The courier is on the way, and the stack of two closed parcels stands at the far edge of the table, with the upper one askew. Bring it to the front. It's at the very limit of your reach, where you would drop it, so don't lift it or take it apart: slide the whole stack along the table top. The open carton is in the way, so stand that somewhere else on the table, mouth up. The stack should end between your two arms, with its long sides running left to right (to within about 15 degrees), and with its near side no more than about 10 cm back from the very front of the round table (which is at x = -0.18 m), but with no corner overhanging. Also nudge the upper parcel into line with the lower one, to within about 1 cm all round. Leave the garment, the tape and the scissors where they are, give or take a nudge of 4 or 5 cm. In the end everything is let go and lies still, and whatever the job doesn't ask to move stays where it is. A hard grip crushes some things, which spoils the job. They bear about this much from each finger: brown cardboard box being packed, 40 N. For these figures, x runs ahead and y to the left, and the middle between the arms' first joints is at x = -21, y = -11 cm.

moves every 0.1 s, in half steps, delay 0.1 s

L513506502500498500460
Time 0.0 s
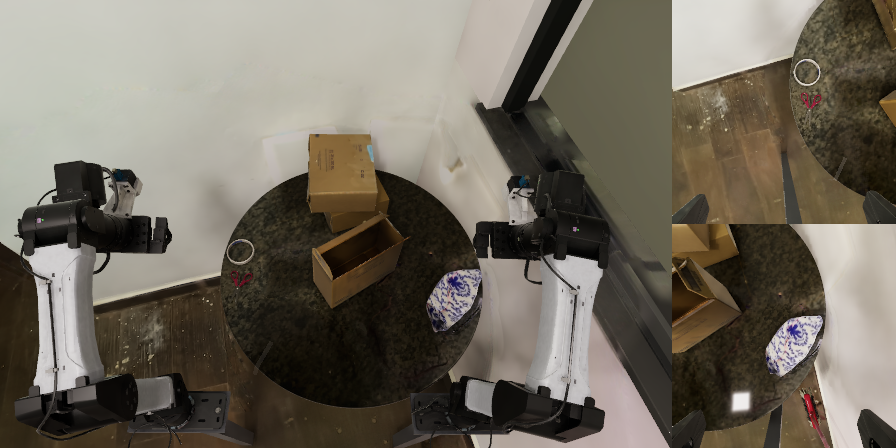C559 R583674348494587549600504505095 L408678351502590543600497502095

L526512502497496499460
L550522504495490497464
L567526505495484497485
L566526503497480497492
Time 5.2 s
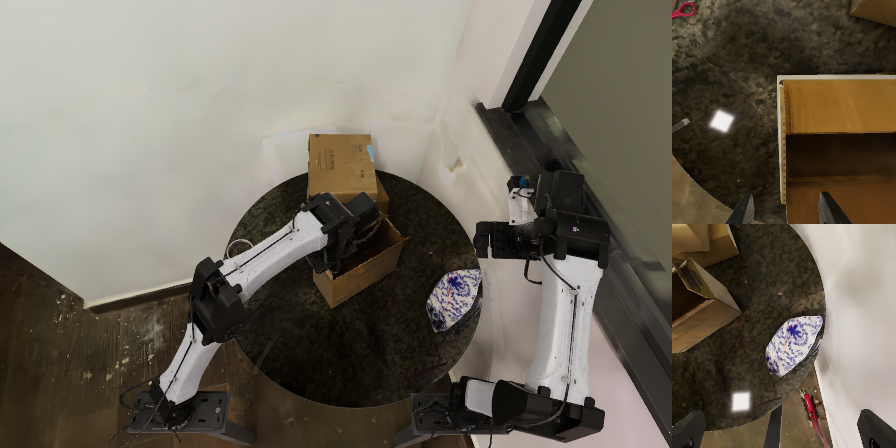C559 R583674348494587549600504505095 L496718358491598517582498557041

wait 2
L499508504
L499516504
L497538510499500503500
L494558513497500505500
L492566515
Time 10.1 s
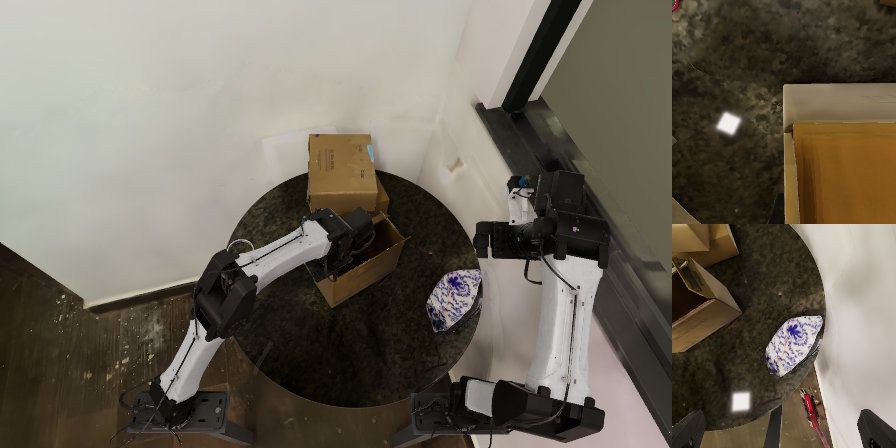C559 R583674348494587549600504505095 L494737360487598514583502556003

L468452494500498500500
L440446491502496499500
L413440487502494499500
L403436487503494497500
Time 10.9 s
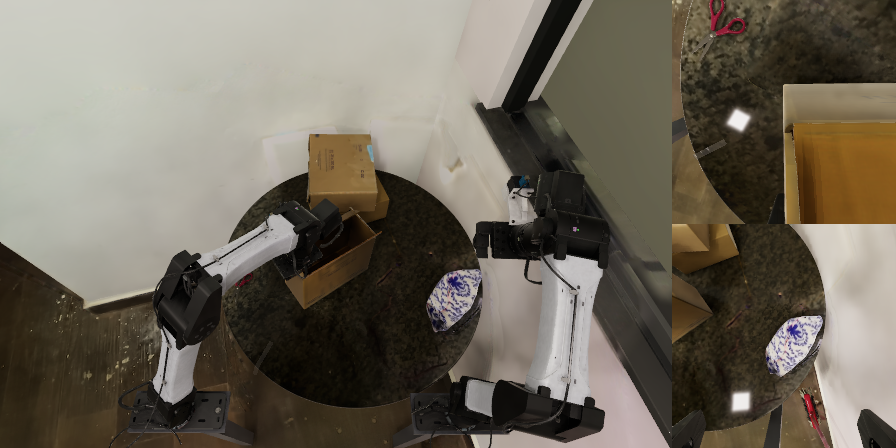C559 R583674348494587549600504505095 L474729357484598510579507561003

L418456509508494493500
L422456512508494493500
L421458516509492495500
L420458519509492495500
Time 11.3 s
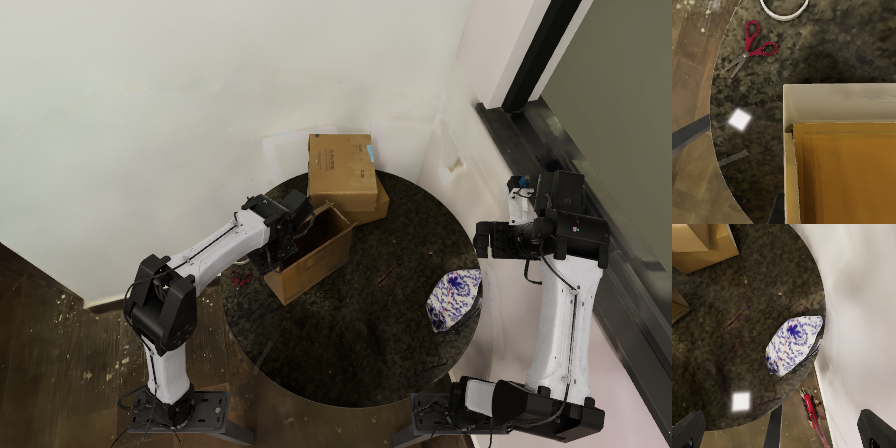C559 R583674348494587549600504505095 L460725358483598510575506566003

L420462519509492495500
L420462525509490497500
L422462531509490497500
L426464536509490497500
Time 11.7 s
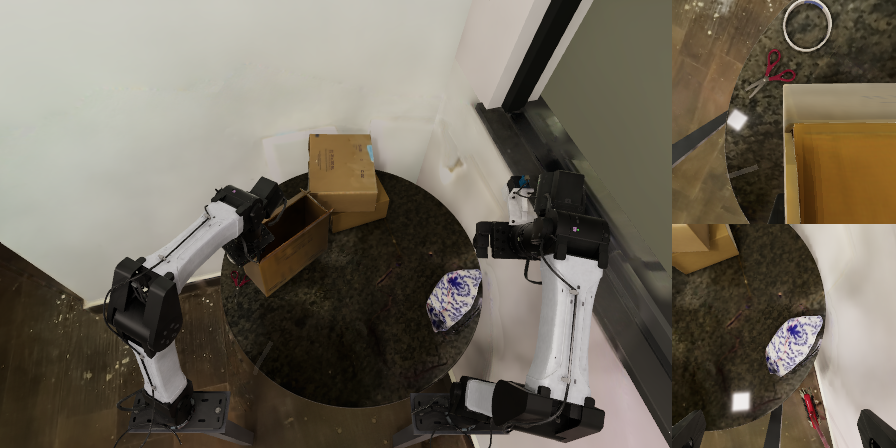C559 R583674348494587549600504505095 L447722362483598509570505571003

L433462550509488497500
L441460562511488496500
L450466570511488496500
L459486573508490497500
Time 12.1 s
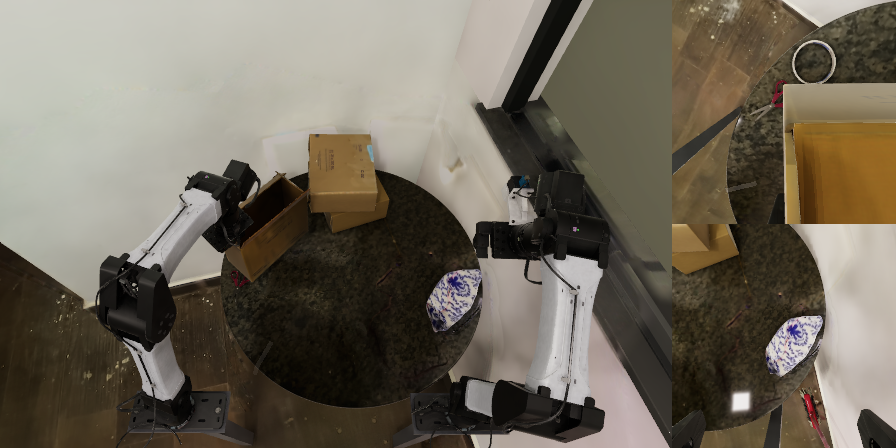C559 R583674348494587549600504505095 L436718370483598512564502577003

L467496577505490496500
L476498578505490496500
L488502582506492494500
L498506581506492494500
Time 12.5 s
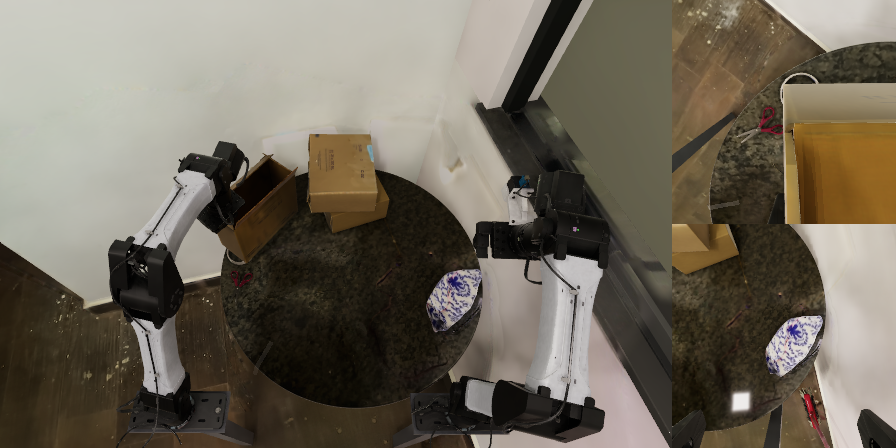C559 R583674348494587549600504505095 L430719383483598512558500581003

L504510579506494492500
L513522576506494492500
L517528570503496490500
L519530563503496490500
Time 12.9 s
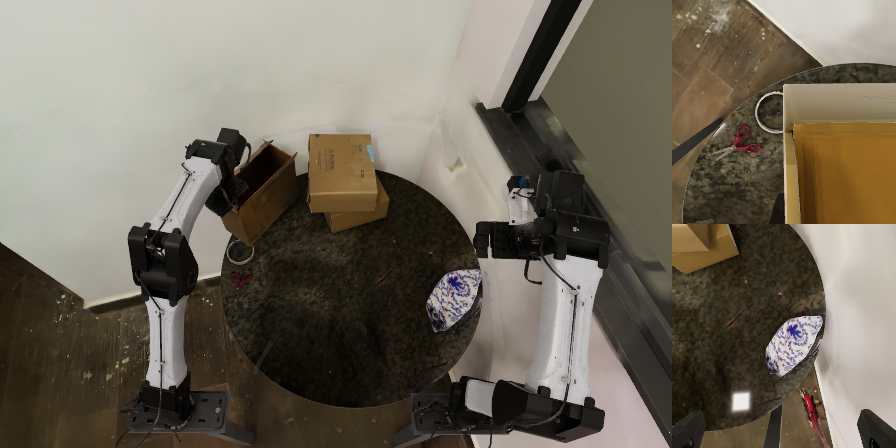C559 R583674348494587549600504505095 L431723397483598514556498583003

L520530546501496491500
L516528528498496494500
L512512511498496494500
L511512509499498496500
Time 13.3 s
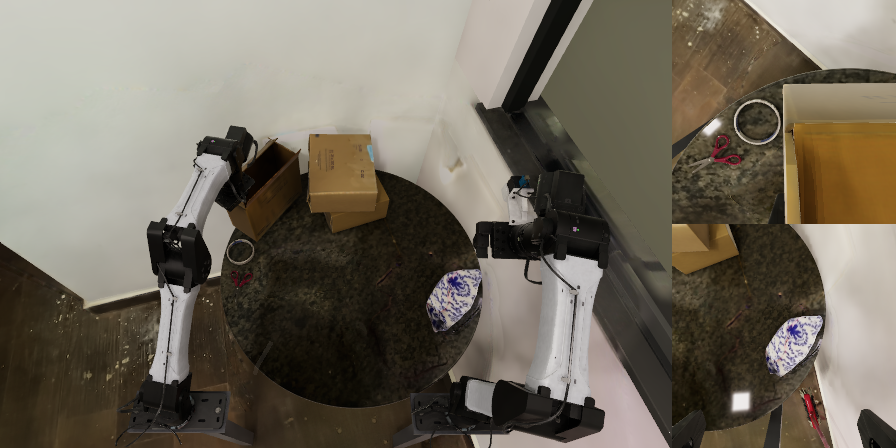C559 R583674348494587549600504505095 L433730404484598513556498583003

L510512505
L511510509501498497500
L510514509
L508512510
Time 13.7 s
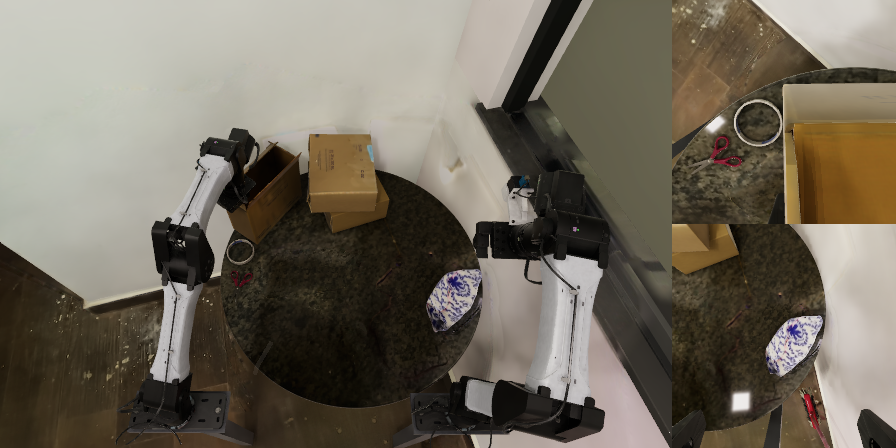C559 R583674348494587549600504505095 L433733404484598510555501583003

L508510510503498497500
L508512512
L508512512
L508510512504498499500
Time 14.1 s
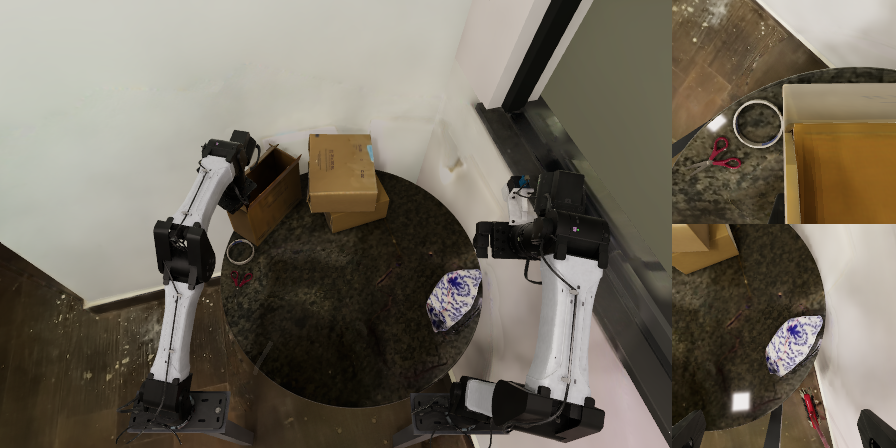C559 R583674348494587549600504505095 L433736404483598508555502584003

L511508513
L510506511
L510504511
L508504510
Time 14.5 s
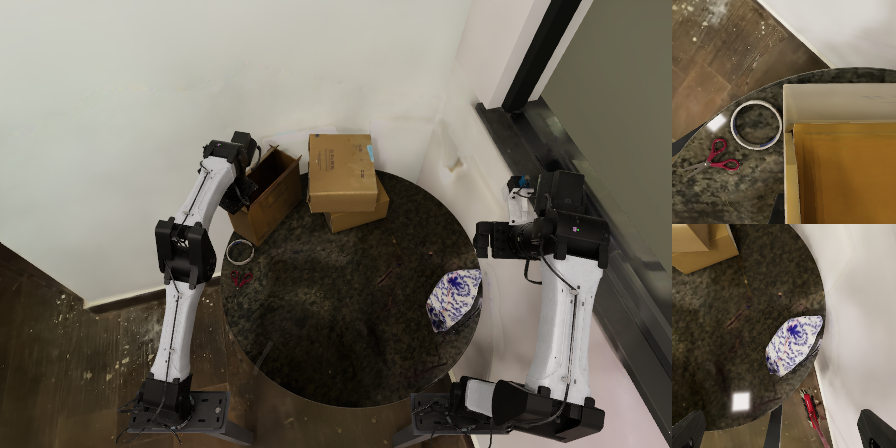C559 R583674348494587549600504505095 L433737405483598509554502584003

L508504510
L508504510
L508504510
L508502510
L507502508
L506504506
L506504504
L504504505
L504504505
L504502505
L504502505
L503504503
L503504503
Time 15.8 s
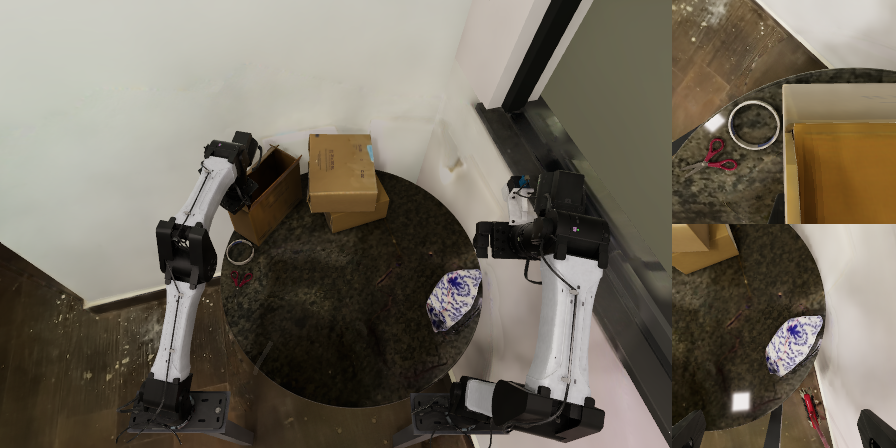C559 R583674348494587549600504505095 L433737405483598509554501584003

L503504503
L503504501
L503504501
L503504501
L501502502
L501504502
L501504502
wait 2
L501502502499500498540
L503502501499500498540
L498500494496500499533
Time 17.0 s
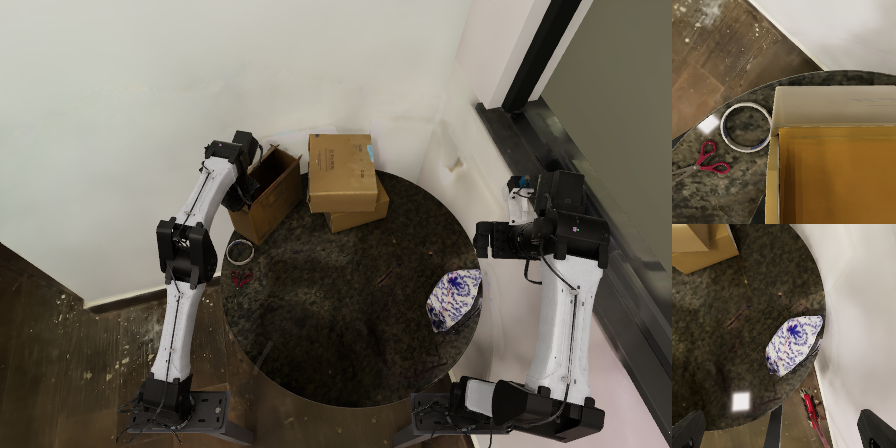C559 R583674348494587549600504505095 L434738407484598512554498584031

L494490481492500503510
L489484480492500503505
L489484480492500503500
L490484484494500502500
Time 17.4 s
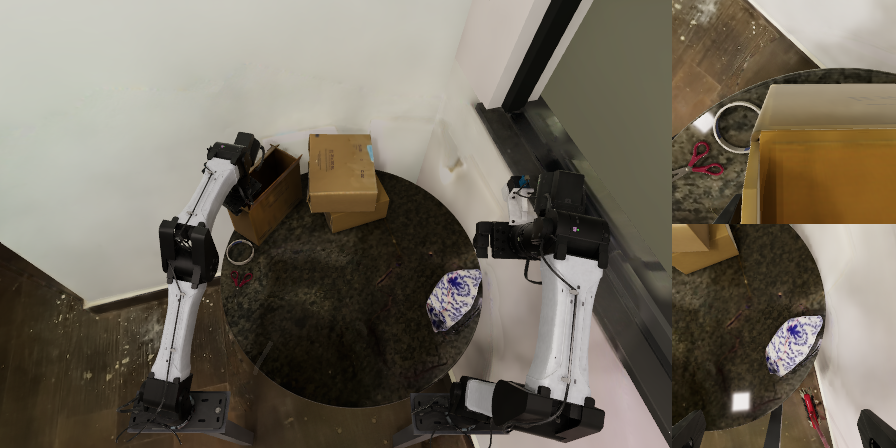C559 R583674348494587549600504505095 L435739407485598512554498584051

L492490490
L496494493
L497496497
L500490500
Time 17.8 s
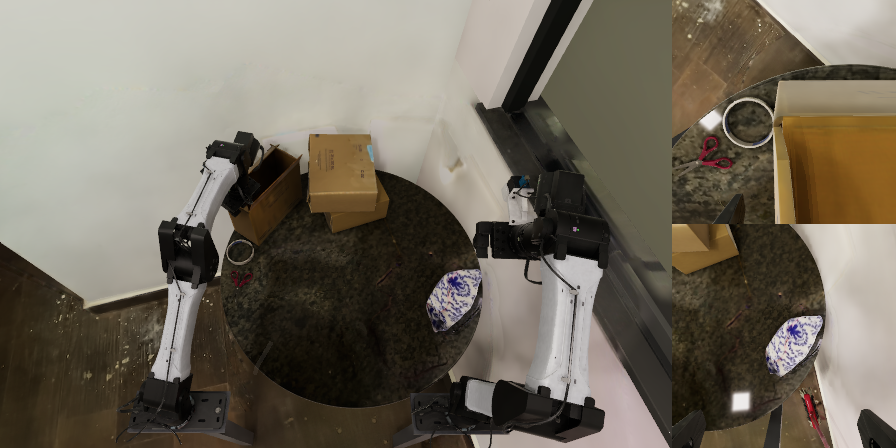C559 R583674348494587549600504505095 L435738406485598509554501584051

L499484498
L503464497506502498500
L504452494509502497500
L508432493513500494500
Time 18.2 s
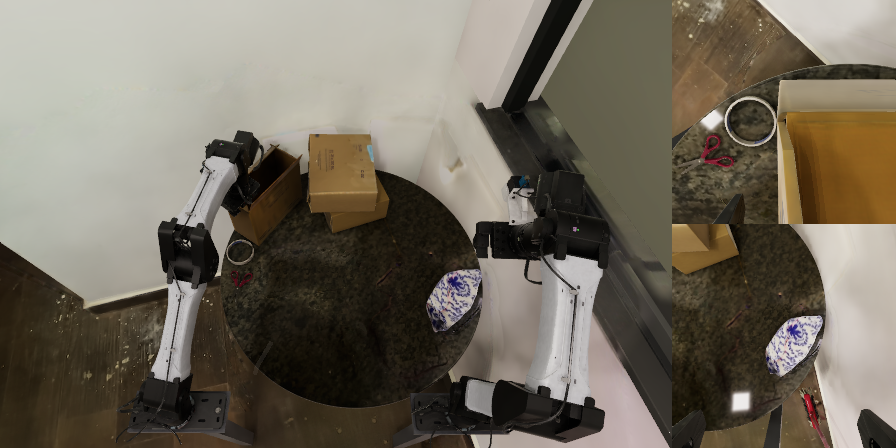C559 R583674348494587549600504505095 L435737405484598509554501584051

L511410496518500492500
L513402502521500488500
L515406499520500489500
L513428495516500490500
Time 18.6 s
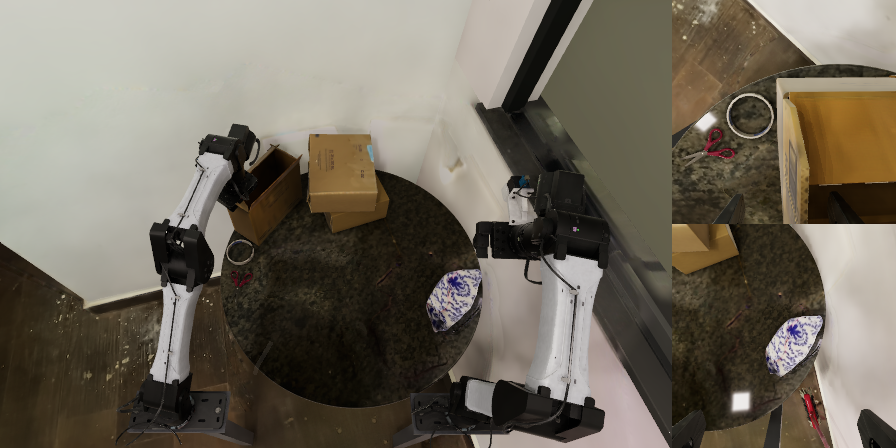C559 R583674348494587549600504505095 L435727404487598514554495584051

L511444496512500492500
L510458499510500492500
L510468499508500493500
L508474499507500496500
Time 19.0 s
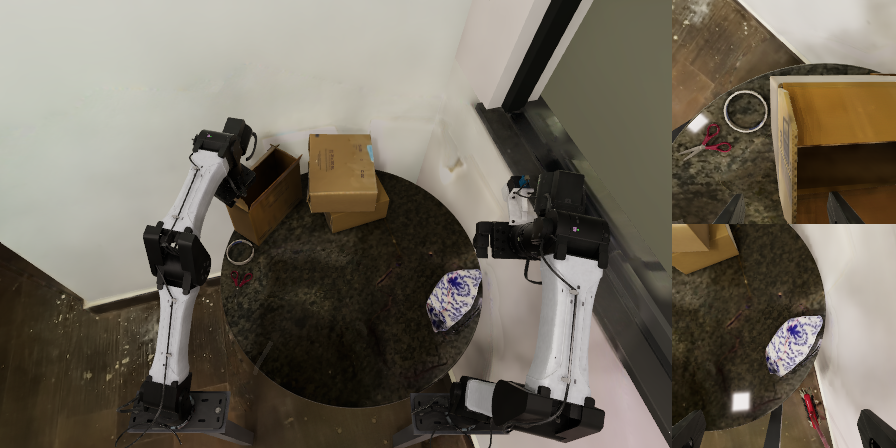C559 R583674348494587549600504505095 L436722404489598518554491584051

L506476500507500496500
L506476500507500496500
L506474500507500496500
L506476504508500497500
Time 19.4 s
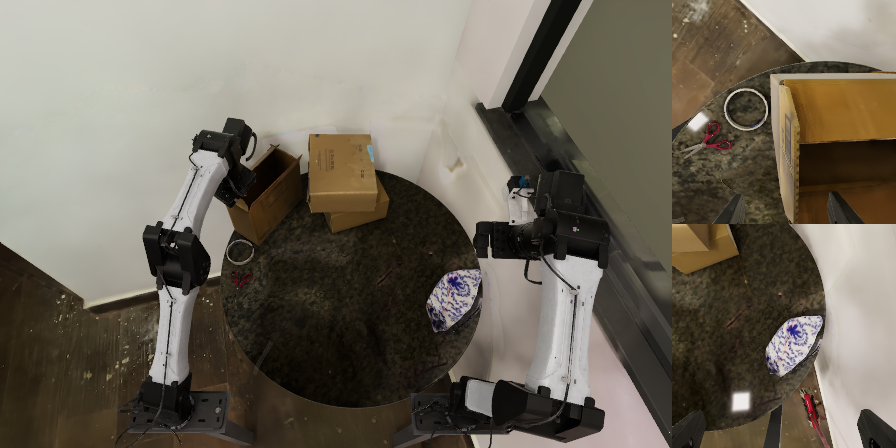C559 R583674348494587549600504505095 L436721403490598517554491584051

L506484504506500498500
L504494505
L504500505
L501500504
